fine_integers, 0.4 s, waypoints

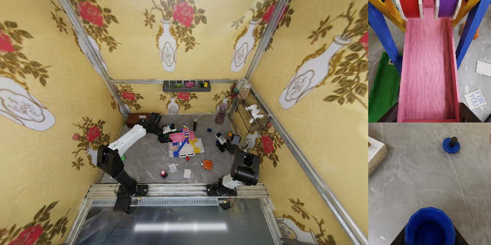R 336 -349 59, 63 27 -73, 53 -84 14, 45. L 309 49 209, 8 -67 -74, -99 -12 1, 69. Camera -134 -53 893, 65 0 -76, 0 -100 -1
33583,-34925,5940,-27191,-8693,-11288,4541,30944,4903,20901,19164,-16843,7282,6949

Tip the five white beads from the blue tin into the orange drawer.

41712,-37806,6999,-27806,-3478,-14919,0,31850,1793,20979,19493,-16716,7424,2852
